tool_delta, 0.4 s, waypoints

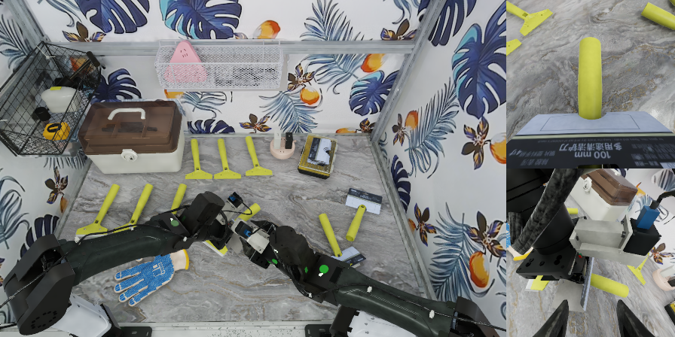R -9 703 351, -61 41 68, 55 -40 73, 50. L -63 776 402, 48 75 45, 69 -1 -72, 23. Camera 883, 0 78 63, 100 0 0

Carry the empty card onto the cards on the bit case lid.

R501520498487499502501 L529491488503512498477
